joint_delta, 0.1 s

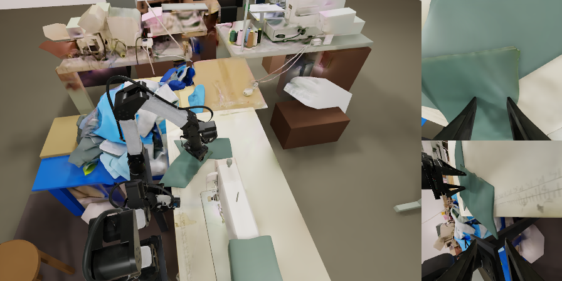R joints 87 74 12 20 26 103, 89 64 39, 47 65 -60, -24 -56 -79, 43. L joints -6 95 51 -43 -3 -38, 278 204 18, 8 6 -99, 53 -85 0, 46. Camera 146 -442 875, 20 64 -75, 96 -29 0

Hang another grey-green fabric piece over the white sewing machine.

R500500500500500500501 L526553540513507526499
